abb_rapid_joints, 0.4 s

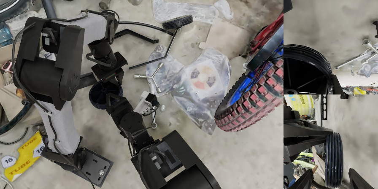R joints 59 117 28 63 -2 89, 204 173 104, 43 78 -45, -23 -39 -89, 63. L joints 12 117 68 -59 20 -45, 273 197 86, -23 -39 -89, 87 -49 -1, 8. Camera 90 17 851, 23 11 -97, 45 -89 0
T_ROB_R: MoveAbsJ [59.3,117.1,27.5,63.5,-1.5,88.9], vmax, fine, tool0;
T_ROB_R: g_MoveTo 63.2;
T_ROB_L: MoveAbsJ [12.4,116.9,67.5,-59.0,20.0,-45.2], vmax, fine, tool0;
T_ROB_L: g_MoveTo 8.4;

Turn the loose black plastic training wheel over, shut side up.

T_ROB_R: MoveAbsJ [59.5,119.9,29.5,63.9,-1.7,88.8], vmax, fine, tool0;
T_ROB_R: g_MoveTo 0.0;
T_ROB_L: MoveAbsJ [12.4,116.9,67.7,-59.0,20.0,-45.2], vmax, fine, tool0;
T_ROB_L: g_MoveTo 0.0;
